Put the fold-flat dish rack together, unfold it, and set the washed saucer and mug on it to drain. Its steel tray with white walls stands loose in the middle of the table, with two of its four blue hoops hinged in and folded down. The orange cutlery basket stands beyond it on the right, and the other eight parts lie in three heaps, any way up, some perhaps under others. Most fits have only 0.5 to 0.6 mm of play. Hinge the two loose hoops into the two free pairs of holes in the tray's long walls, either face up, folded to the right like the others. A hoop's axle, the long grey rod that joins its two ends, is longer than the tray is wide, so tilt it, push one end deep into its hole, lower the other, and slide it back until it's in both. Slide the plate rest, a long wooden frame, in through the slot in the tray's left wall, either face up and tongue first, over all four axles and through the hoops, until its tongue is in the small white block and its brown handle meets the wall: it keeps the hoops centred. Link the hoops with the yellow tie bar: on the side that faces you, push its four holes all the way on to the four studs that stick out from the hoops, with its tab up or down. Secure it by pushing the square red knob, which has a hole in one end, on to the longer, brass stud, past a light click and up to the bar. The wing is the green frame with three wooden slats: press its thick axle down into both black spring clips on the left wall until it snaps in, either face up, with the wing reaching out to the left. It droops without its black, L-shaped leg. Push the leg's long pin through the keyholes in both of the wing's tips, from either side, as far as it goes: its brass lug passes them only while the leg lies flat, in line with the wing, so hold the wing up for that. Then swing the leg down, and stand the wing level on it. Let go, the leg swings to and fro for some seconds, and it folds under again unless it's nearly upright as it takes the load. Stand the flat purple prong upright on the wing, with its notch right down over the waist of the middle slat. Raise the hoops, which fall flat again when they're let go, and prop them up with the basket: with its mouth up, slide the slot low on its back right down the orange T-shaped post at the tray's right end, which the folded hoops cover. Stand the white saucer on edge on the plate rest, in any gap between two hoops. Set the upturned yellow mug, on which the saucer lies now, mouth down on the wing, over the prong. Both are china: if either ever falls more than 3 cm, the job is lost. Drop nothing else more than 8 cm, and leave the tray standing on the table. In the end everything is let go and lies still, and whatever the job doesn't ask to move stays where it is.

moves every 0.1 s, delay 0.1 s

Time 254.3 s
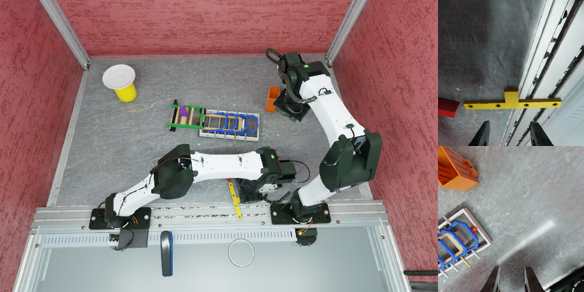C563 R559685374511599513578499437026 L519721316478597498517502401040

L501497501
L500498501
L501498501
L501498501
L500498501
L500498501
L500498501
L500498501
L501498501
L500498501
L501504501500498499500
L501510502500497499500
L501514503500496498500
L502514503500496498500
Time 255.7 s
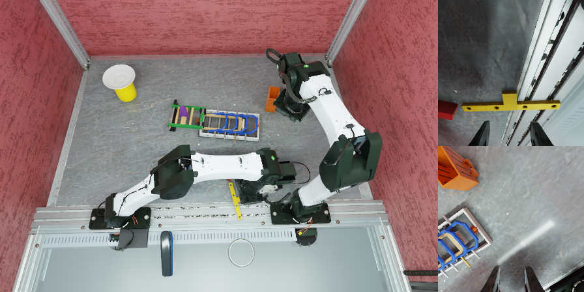C563 R559685374511599513578499437026 L519723315477597498517502401040

L504509502500496498500
L505506501500497497500
L503508501500497498500
L501510501
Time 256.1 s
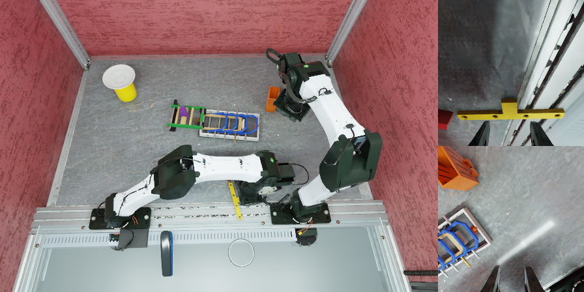C563 R559685374511599513578499437026 L519725315478598498517502402040

L500510501
L500509501500498500500
L501507501
L501505501
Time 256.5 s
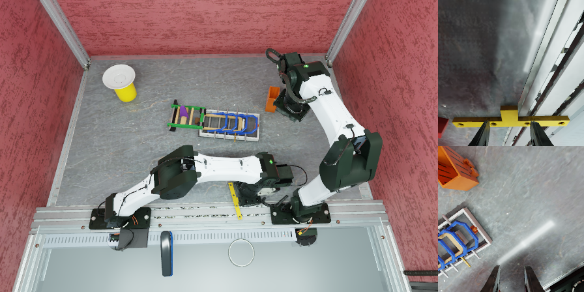C563 R559685374511599513578499437026 L519727315478598498518502402040

L501504501
L501504501
L501504501
L501504501
L501504501
L500504501
L500504501
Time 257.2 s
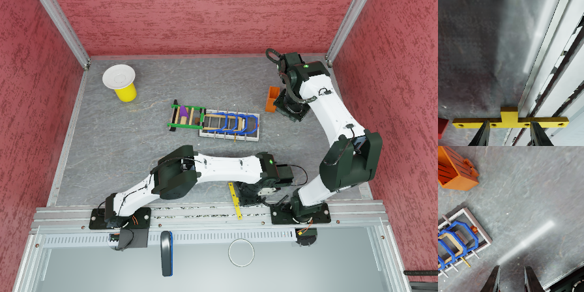C563 R559685374511599513578499437026 L519727315479598498519502402040

L499504501
L498504501
L498504501
L498503500
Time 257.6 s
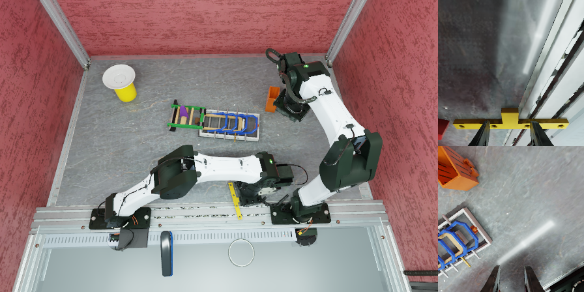C563 R559685374511599513578499437026 L520727316479598498519502402040

L498503500
L498503499
L498503499
L498502499
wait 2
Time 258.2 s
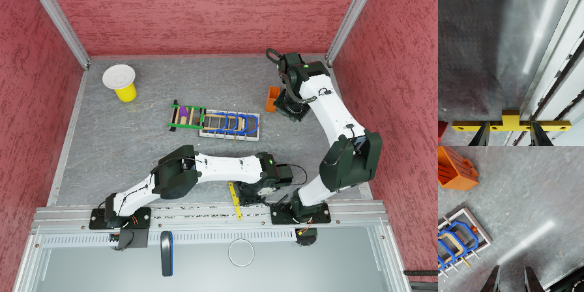C563 R559685374511599513578499437026 L519728316478598498519502402040

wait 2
L500502500
L501503500
L501504499
L501505498
L501504498
L501504498
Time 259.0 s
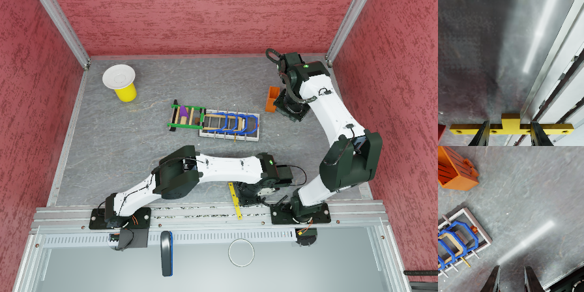C563 R559685374511599513578499437026 L519730316477597498519502402040

L502503498
L502502498
L502502499501500499460
L502502499501500499460
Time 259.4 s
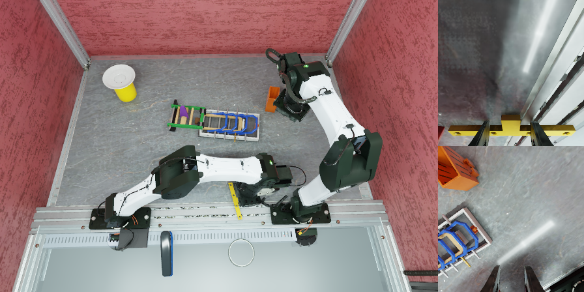C563 R559685374511599513578499437026 L519730315477597496520501402018

L502502501502500499482
L501502501502501499484
L501502502502501499484
L501502502501500499484
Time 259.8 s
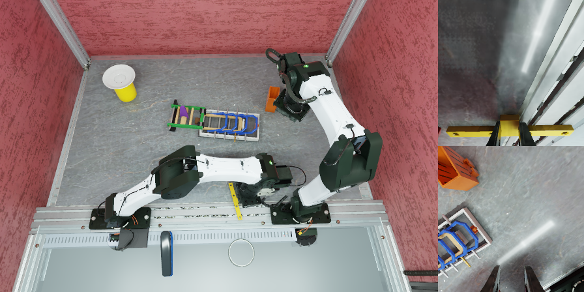C563 R559685374511599513578499437026 L519730315478597496520501402017

L497493502501500501490
L492483501501501503490
L497470501501501501490
L502457502501501499490
L505460502
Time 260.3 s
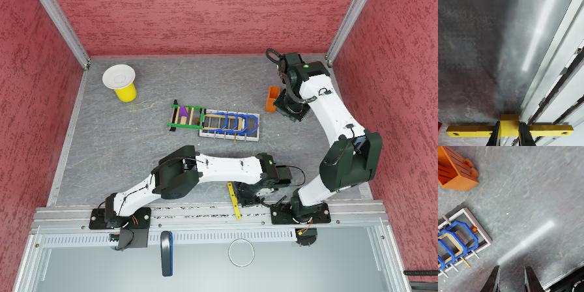C563 R559685374511599513578499437026 L518727315476597497520502402017

L503469501
L495480499
L496482499
L498482500
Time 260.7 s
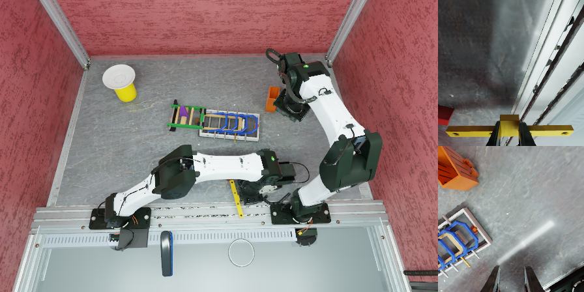C563 R559685374511599513578499437026 L519724316477597497520502402017

L499482500
L501483501
L502485501
L502488501
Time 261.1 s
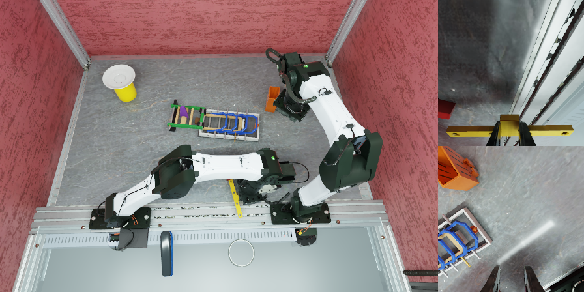C563 R559685374511599513578499437026 L519722316476597497520502402017

L501493500
L501498500
L501502500
L501503500
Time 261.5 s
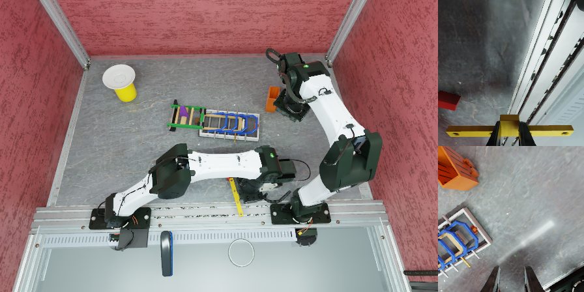C563 R559685374511599513578499437026 L519719316479598498520502402017

L501503500
L501502500
L501502500
L501502500
L500503500
L500503500
L500503500
L499500506505496497490
L498498513509493493490
L497494518513489489490
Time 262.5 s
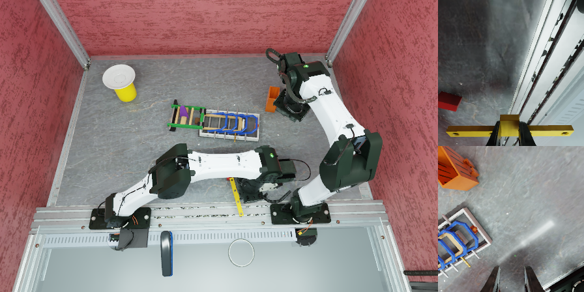C563 R559685374511599513578499437026 L519719316479598499520503402017

L501487520515487484490
R489507508499496502500 L507485520515487482490
R478513517499492504500 L510489520514487483490
R469519525498488506500 L510493520514488484490
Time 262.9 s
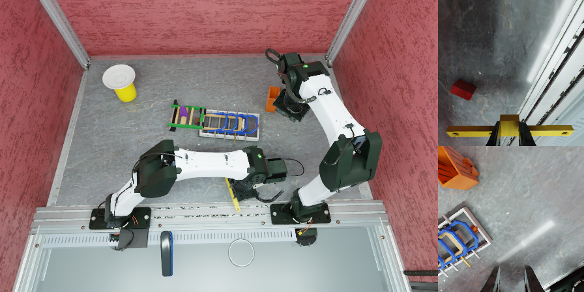C563 R558686374511599512579499438026 L516717320488599510529513405017

R475513524500490506500 L508497516510490488490
R474510528503490507500 L506496515510490489490
R472508531504489508500 L506494516511490487490
R466512536503486509500 L503493518512489486490
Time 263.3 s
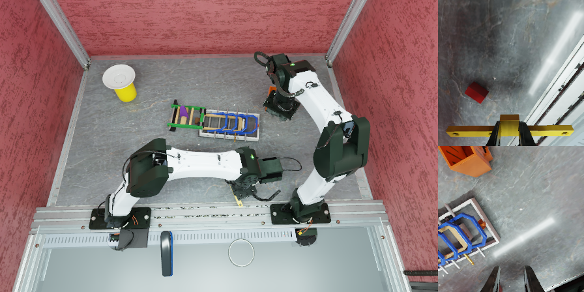C563 R550693378506600507584499446026 L516717324495598519537519409017

R463516538502485509484 L503492518513488486490
R462517537502485509484 L506490518513488485490
R462516536503485510491 L508491518513488484490
R462515536503485510489 L506492518514488484490
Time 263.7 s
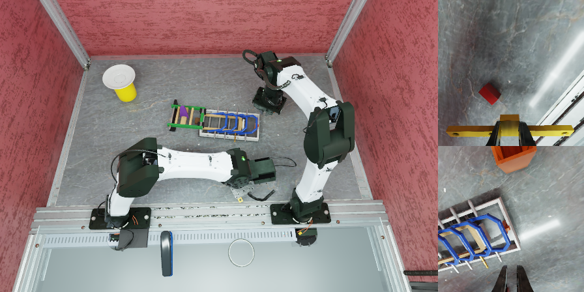C563 R539700388497600505591505459011 L515716328502595531548526416017

R463515536503485510490 L506492519514488484490
R462516536502485510500 L506491520514488484490
R462517535502484510500 L506491520514488483490
R462517534501484510500 L506491520514488483490
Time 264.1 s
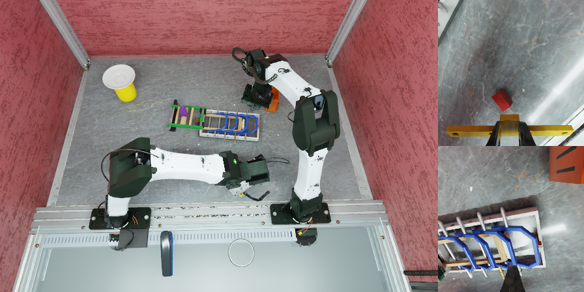C563 R529707397489599503595512471000 L514715333508590542558530424017

R463517532501484509500 L506490519514488483490
R464521530501485509500 L507490520514488483490
R467525526501486508500 L506490520515488483490
R471527523501487508500 L505490519514489483490
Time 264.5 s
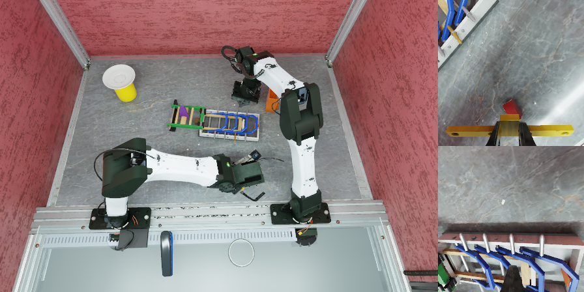C563 R518714406482598499597518484000 L513715338512584553567533433017

R480518517501491506500 L505489520515488482490
R487507512502494505500 L505488521517487480490
R492498508503496504500 L505488523518486479490
R493496507503497504500 L504488523518486478490
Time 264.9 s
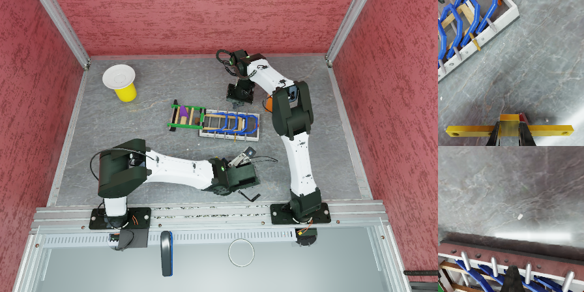C563 R515720408479598496597520489000 L512716342514576564575534443017

R494497507503498503500 L505486523518486478490
R494497507503498503500 L504485524518485477490
R495497507503499502500 L505484525519485477490
R497499505 L504485524519485477490
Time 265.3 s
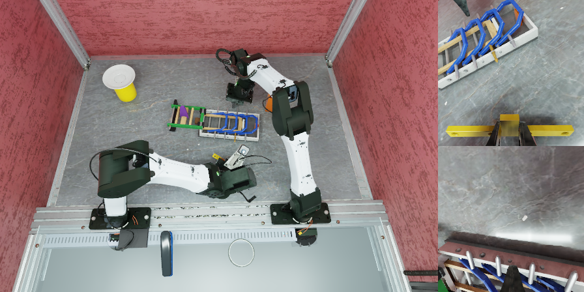C563 R514719409477597498597523491000 L511715348517561577586530458017

R498501502 L503488523518486478490
L502492521517486479490
L500495520516486481490
R500502499 L498495520515486482490
